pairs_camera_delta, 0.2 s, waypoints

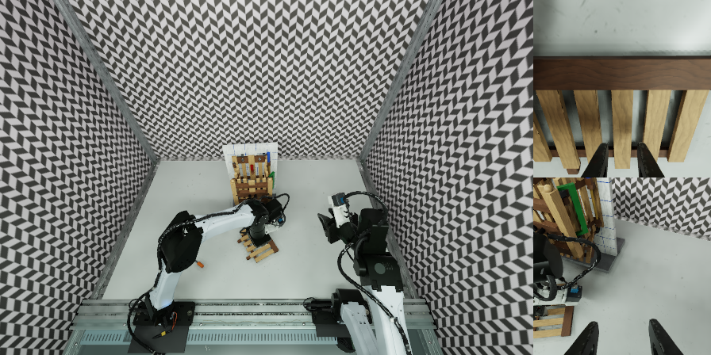R 192 118 701, -36 -35 86, 91 -33 25, 38. L -35 261 883, -2 64 77, 51 67 -54, 22. Camera 887, -1 -63 -77

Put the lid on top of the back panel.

R: position x=+0 y=+0 z=+0 rotation rx=+0.0 ry=-0.1 rz=-0.1 grip=+1 | L: position x=-1 y=+4 z=+3 rotation rx=-0.2 ry=-0.3 rz=+0.3 grip=+1
